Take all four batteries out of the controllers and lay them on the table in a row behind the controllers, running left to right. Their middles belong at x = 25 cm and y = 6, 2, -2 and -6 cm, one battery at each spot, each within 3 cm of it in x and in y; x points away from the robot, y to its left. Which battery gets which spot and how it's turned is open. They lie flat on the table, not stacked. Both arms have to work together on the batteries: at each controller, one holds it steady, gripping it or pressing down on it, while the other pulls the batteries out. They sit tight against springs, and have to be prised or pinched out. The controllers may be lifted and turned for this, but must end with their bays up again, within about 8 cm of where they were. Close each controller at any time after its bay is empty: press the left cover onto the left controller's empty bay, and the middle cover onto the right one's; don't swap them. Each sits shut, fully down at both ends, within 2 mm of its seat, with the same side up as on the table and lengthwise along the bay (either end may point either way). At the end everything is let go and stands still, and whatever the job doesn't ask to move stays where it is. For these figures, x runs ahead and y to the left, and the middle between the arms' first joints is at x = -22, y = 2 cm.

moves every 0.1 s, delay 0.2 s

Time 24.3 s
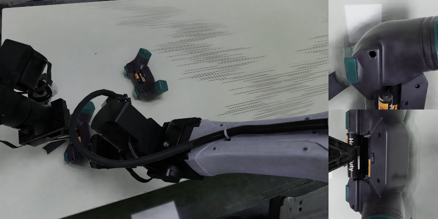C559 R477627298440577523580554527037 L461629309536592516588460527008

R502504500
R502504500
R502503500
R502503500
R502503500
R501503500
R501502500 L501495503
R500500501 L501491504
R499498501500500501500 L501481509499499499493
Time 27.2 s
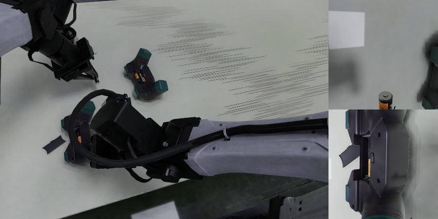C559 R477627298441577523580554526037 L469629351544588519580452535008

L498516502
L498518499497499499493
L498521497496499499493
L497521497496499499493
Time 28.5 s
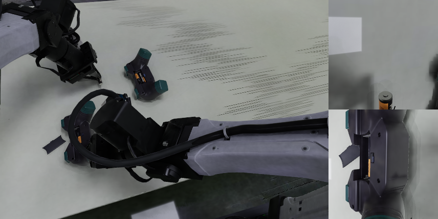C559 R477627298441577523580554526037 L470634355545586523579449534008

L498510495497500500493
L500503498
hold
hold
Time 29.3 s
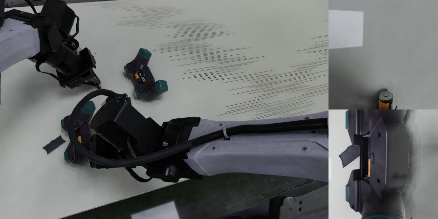C559 R477627298441577523580554526037 L469638353546587519579450537015

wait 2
L498496499
L498491499
L497479498
L497467498
L497451496503500500500
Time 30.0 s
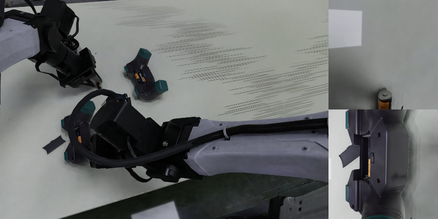C559 R477627298441577523580554526037 L469638352546587518579450537020

L498435498507500498500
L499425492512501496492
L499422485515502494492
L499437472514503492495
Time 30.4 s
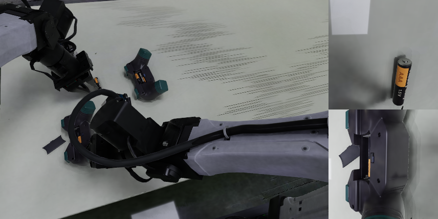C559 R477627298441577523580554526037 L467634346545589511579455541019

L499457465512504490500
L499472464508505491500
L499479463508505491500
L500480464510506490500
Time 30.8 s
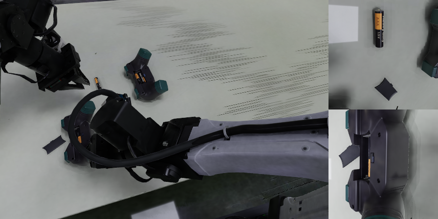C559 R477627298441577523580554526037 L466621337550585519577447536012

L500479462510506490500
L501481462511506490500
L501485465511506490500
L502488469509506491500
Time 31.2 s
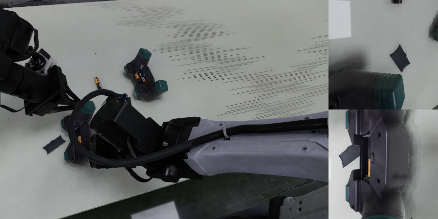C559 R477627298441577523580554526037 L463622323556580520573440532012

L502492477508505492500
L503493484508505493500
L503493488508504494500
L503491492508504495500
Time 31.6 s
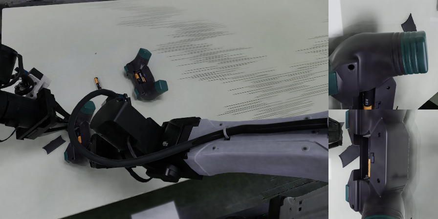C559 R477627298441577523580554526037 L462625312562575521570434528012

L503487496508503496500
L503486499508503496500
L503487501508503497500
L502489500507503497500
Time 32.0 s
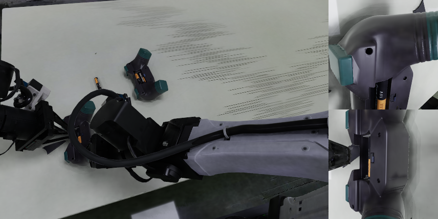C559 R477627298441577523580554526037 L462628308564574521568432527012

L502490500507502497500
L502489501507502497500
L503488502507502497500
L503488504507502497500
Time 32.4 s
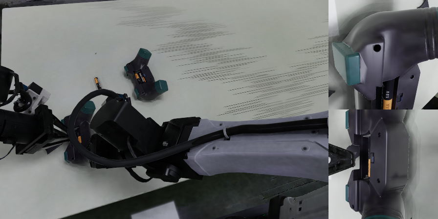C559 R477627298441577523580554526037 L462630307565573522568432526012

L503487504506502497500
L503486503505502497500
L503486503505502498500
L503486504506502498500
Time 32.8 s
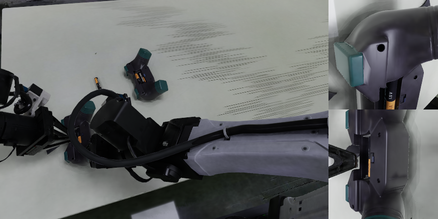C559 R477627298441577523580554526037 L462631307565572523568431525012

L503486504506502498500
L503486503505502498500
L502487503505502498500
L502489503504502498500
L501494502503501499500
L500497502
L500498502
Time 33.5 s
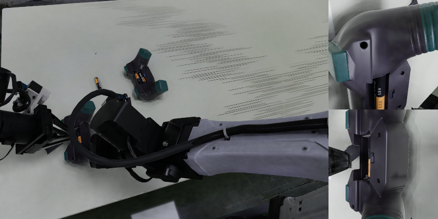C559 R477627298441577523580554526037 L463628308567570524567429522012

hold
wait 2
L500506502
L501511503499501500500
L502516501
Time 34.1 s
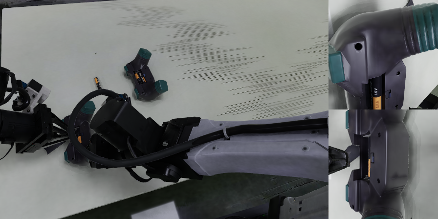C559 R477627298441577523580554526037 L463627308567570525567428520012

L502521499496502499500
L502520498495502499500
L501519497495501499500
L501516498496501500500
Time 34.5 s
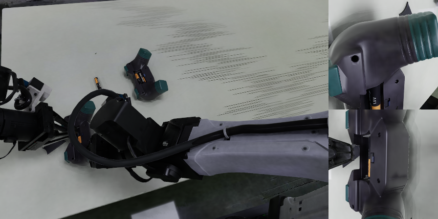C559 R477627298441577523580554526037 L463629310568569526566427518012

L501515498496501500500
L500514497496501500500
L500513498496500500500
L500512498497500500500
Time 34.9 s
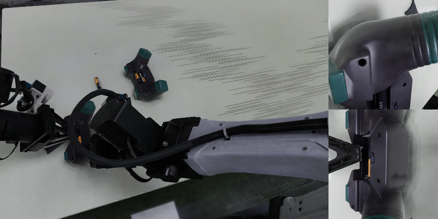C559 R477627298441577523580554526037 L463630309569568524566427518012

L501512498496500500500
L500512497496500500500
L501510497496500500500
L501505499
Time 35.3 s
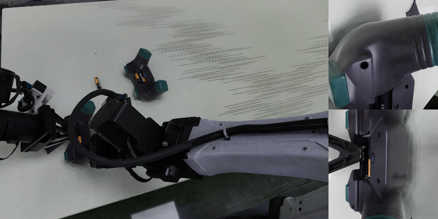C559 R477627298441577523580554526037 L463631310569568524566427518012

L503502500499501498500
L505500501500501497500
L506499502500501496500
L506499502500501496500
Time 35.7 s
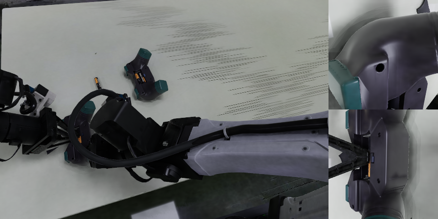C559 R477627298441577523580554526037 L464633309569569522566427520012

L507500502500501495500
L507501502500501495500
L507501501499501496500
R498500498 L505501499499501497500
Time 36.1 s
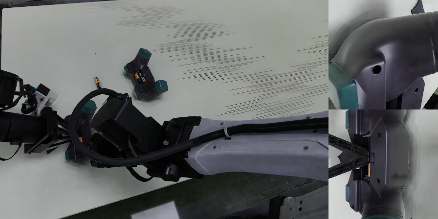C559 R477627299441577524581553526037 L465633310572566522563425518012

L504501499
L503501499
L503501499
L502500499
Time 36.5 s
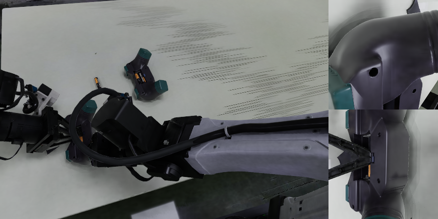C559 R477627299441577524581553525037 L466633310574564521561423518012

hold
hold
L500500500499500500488
L500500500499500500488
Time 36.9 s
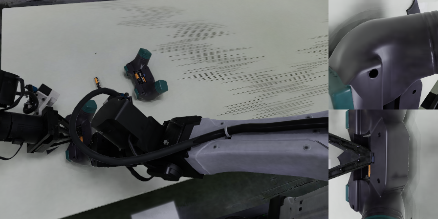C559 R477627299441577524581553526037 L466633310574563521561423518012

L500501500500500501493
L500501500500500501493
L499501500500499501493
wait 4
L500496500
L500491500501499500493
R500501500 L498485500501498501493
R501502500 L496479499502497502493
R502503500 L497479500503498502493
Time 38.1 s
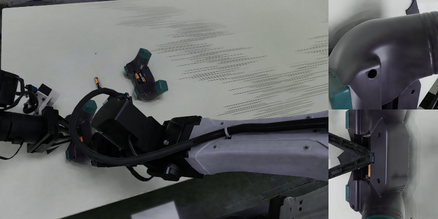C559 R477627299441577524581553526037 L466633310574563521560423519008

R504505501500501498500 L499481502504499500493
R507508500500502497500 L502483501504500498493
R507509500499502496500 L502484501504500498493
R508510500499502496500 L502484501504501498493
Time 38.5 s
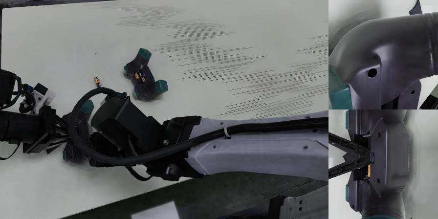C559 R476626298439576523579555527037 L464632310571566523563425521008

R508511499499502496500 L502484501504501498493
R508510500499502496500 L502485501503501498493
R507508499499502497500 L503489501502501498493
R505504500 L502493501
